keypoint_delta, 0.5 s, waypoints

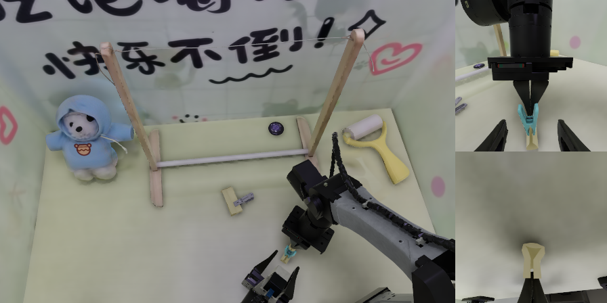R 150 817 149, -22 95 -23, 80 5 -59, 2. L 117 777 101, 61 11 78, 79 3 -62, 54. Camera 852, -1 90 43, 100 1 0

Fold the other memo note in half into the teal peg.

R500500500504501497497500502 L490490488501497502491499505
